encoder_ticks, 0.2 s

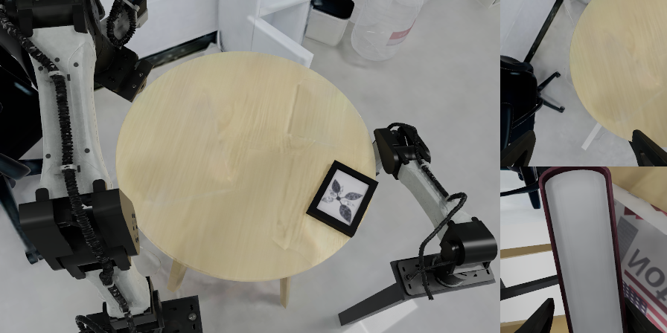R joints -1 202 120 -13 -69 -3, 349 -160 -346, -1 94 -35, -4 -35 -93, 64. L joints 2 98 113 -81 10 39, 376 293 285, 41 -16 -90, -61 -78 -14, 94. Camera -118 207 852, 44 -16 -88, -19 -98 9
2033,4347,3410,1905,1263,2018,64,2068,3159,3330,1129,2162,2497,94

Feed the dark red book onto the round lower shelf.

2018,4375,3432,1891,1353,1977,94,2068,3159,3330,1129,2162,2497,94
